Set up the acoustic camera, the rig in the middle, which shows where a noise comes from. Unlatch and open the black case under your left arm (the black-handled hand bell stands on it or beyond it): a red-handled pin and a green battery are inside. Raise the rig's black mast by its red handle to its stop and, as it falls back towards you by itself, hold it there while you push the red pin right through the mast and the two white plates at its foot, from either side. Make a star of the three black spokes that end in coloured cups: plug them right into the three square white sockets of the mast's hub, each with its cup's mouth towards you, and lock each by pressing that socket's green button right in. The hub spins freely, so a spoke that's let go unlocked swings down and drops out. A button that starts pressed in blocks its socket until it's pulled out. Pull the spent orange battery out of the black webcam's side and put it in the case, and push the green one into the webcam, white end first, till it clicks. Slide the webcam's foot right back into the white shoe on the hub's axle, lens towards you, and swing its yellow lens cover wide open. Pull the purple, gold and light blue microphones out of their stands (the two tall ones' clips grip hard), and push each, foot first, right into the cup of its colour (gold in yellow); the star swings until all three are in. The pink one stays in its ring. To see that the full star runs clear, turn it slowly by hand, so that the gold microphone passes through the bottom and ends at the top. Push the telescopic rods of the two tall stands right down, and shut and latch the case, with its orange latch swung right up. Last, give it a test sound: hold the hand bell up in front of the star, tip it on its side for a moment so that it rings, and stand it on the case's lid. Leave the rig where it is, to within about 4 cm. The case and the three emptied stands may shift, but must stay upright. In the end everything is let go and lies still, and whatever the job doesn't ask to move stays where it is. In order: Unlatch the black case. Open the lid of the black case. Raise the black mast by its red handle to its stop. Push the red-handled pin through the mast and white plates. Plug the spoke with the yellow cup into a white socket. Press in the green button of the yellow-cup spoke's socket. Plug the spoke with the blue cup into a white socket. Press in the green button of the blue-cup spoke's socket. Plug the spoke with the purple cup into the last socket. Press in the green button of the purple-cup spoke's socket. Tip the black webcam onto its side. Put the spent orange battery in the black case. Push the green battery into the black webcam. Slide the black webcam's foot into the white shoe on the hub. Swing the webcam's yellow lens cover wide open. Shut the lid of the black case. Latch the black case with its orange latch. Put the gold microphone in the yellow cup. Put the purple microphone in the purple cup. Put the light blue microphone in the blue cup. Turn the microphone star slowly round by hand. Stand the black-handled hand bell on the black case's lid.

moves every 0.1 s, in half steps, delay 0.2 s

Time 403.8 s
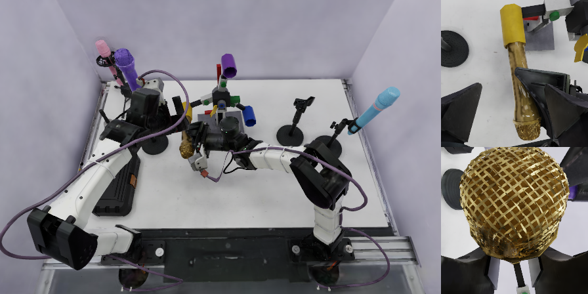C559 R469689382403518516484402515033 L464673380521563575595468501089

L432486429511512519500
L434484428511514519500
L440492433508516519500
L457504450503514516500
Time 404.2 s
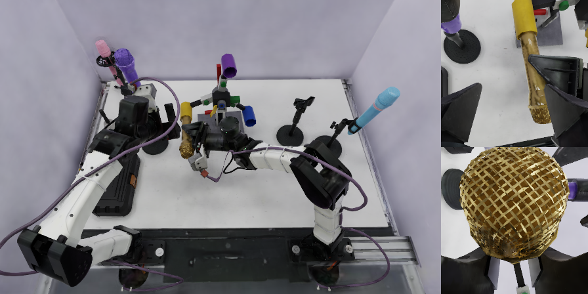C559 R469689382403518516484402515033 L456671372519560577597475496089

L467510457500514516500
L473512462500512513500
L473512462500510513500
L475506464501510510500
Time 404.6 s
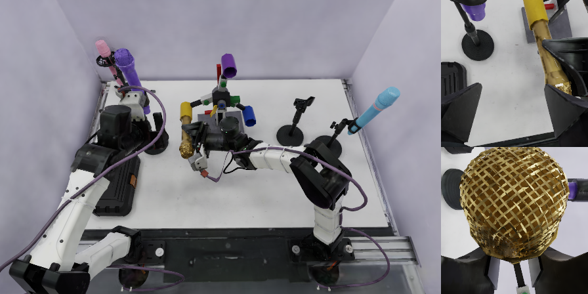C559 R469689382403518516484402515033 L449670366518560578598482491089

L480502470502508509500
L484504474501508507500
L486508478500508506500
L486508478500508506500
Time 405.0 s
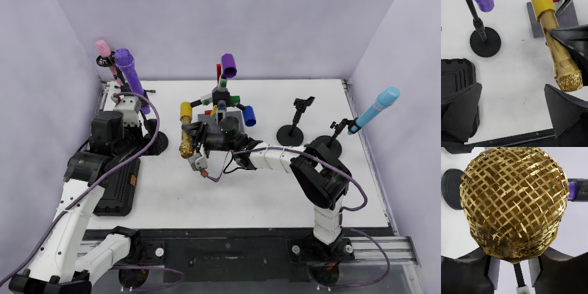C559 R469689382403518516484402515033 L446669362517559579598486489089

L486506478501506504500
L490506479500506503500
L496508483
L498508488
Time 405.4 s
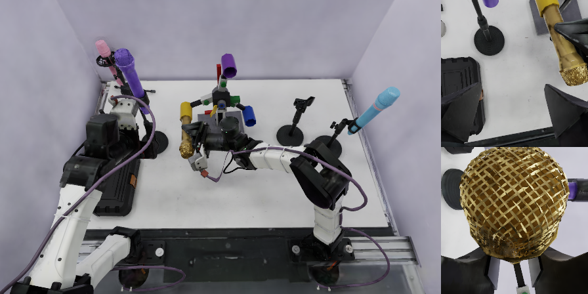C559 R469689382403518516484402515033 L444669360517559579598489487089

L501510492
L499508493
L499508493
L500506494
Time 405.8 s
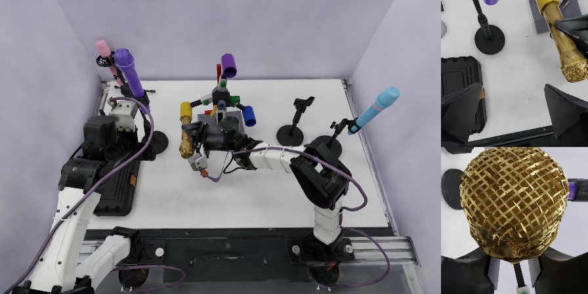C559 R469689382403518516484402515033 L443669359518559579598489486089

L502502496
hold
hold
hold
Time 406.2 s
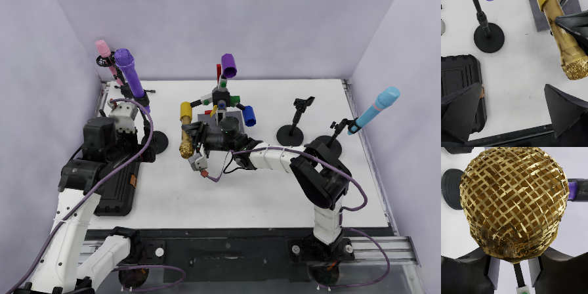C559 R469689382403518516484402515033 L443670358519560578598489485089

hold
R510520497503500500490
R519542492508500501490
R531562490511500501490
R541580486510500499490
R551580489507500499490
R555570490
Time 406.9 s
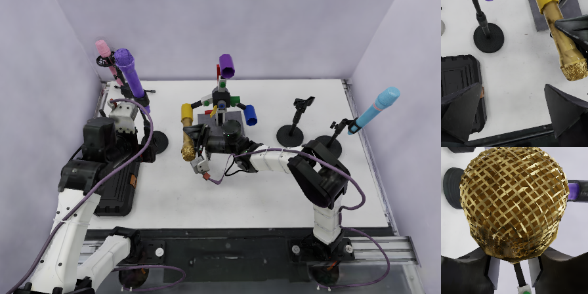C559 R471695381403517516485402511033 L443670358519560578598489485089

R560562491503498500490
R566558494
R571552495
R576548496502500499490
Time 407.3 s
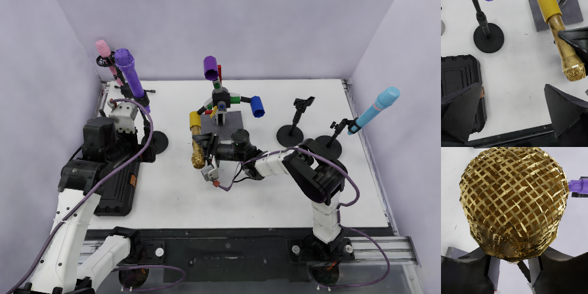C559 R479704380402517514485402509033 L443670358519560578598489485089

R572538499
R565528500
R557520499500504500490
R541514499
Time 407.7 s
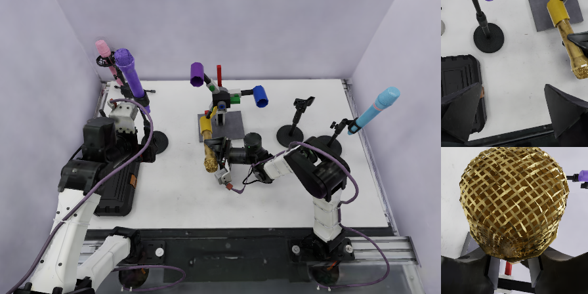C559 R489710380402517513484402510033 L443670358519560578598489485089

R537510500502508499490
R534508500502508499490
R537508500502510499490
R537506500502510499490
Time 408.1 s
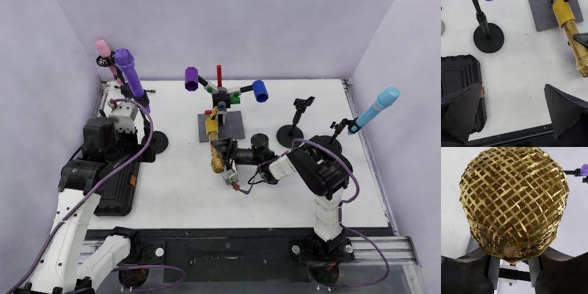C559 R493712380402517513484402510033 L443670358519560578598489485089

R534504500500510500490
R533502501500510500490
R534502500499510498490
R528500500499508498490
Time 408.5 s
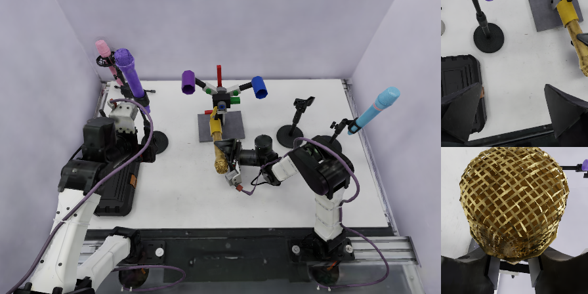C559 R496713380403517515485402509033 L443670358519560578598489485089

R523498499499508498490
R517498499499508498490
R517498499499508498490
R517498499499508498490
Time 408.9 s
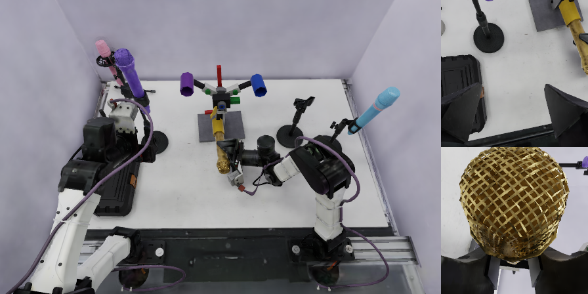C559 R498713380403516515485402509033 L443670358519560578598489485089

R517498499499508498490
R514496498499506498490
R506496498
R499496496
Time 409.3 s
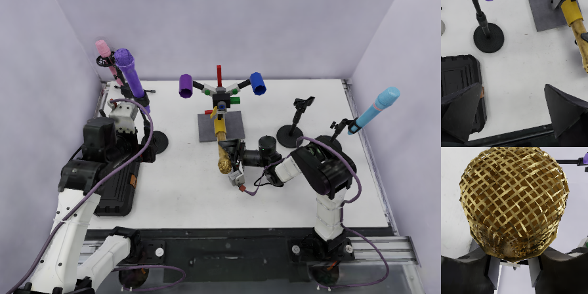C559 R500713381403517518484402510033 L443670358519560578598489485089

R496496495
R496496495
R495496497
R495498497
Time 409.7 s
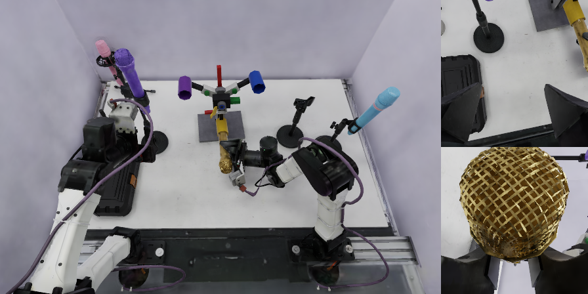C559 R500713381404518519484402510033 L443670358519560578598489485089

R495498497
R495498497
R495498497
R495498497
R497498497
R497498497501498502540 L500500500500500500476
R499498498501500502540 L500500500500500500476
R497498497501500502540 L500500500500500500482
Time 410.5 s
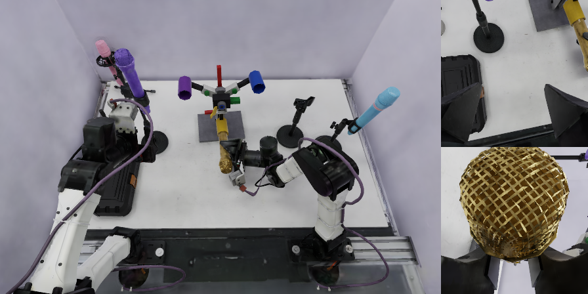C559 R500713381404518520484402511034 L443670358519560578598489485083

R497500497498498501520
R499504496497498500515
R499506496497496500511
R498506494
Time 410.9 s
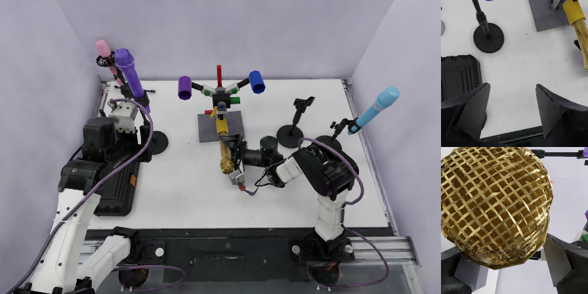C559 R501712382404517522485402509087 L443670358519560578598489485066

R498506494
R498506494
R499506496
R522502492 L500484516505486503500
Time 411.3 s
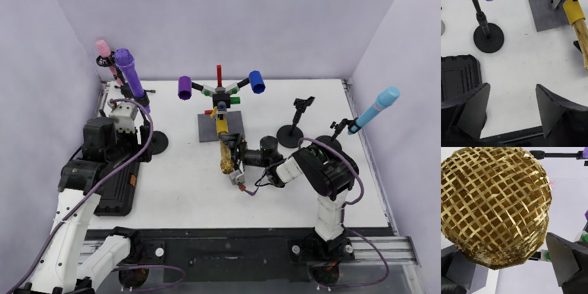C559 R500712381404517521485402509088 L443670358519560578598489485066

R545500488 L501466533510472505500
R567498483497500497500 L502448548515458508500
R580492483 L499428561521448509500
R577492480 L487414566525440508500
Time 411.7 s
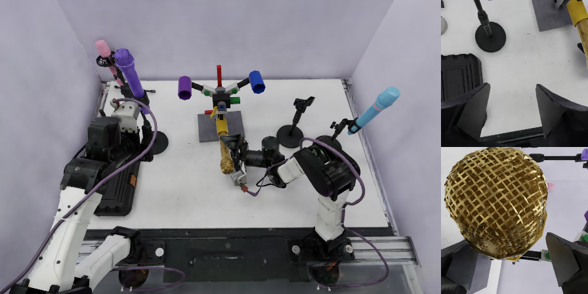C559 R505712380403517520485402511088 L445670360513561578599492490066

R573500475 L482412565529436507500
R550512476496496495500 L478412563529434507500
R527518480495496494500 L479416559529434507500
R507520484495496494500 L480416556528436508500
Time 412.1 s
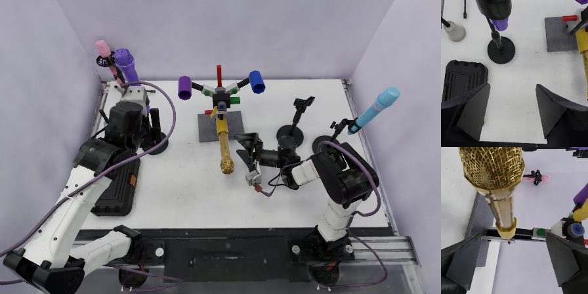C559 R516707379404515522487401509088 L447661369491555583599499511066

R504522486495498494500 L477422551525436508500
R502520487496498495500 L475442529519450507500
R504518489 L474448522516454507500
R504516492 L476454515515458508500
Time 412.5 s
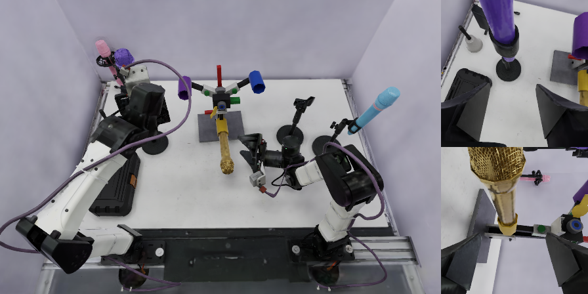C559 R517708378403516521486401509088 L448651380469545584594499535066

R503510495 L481448518515460508500
R500506497 L485462513511468507500
L484472506508472506500
L480472501508474506500
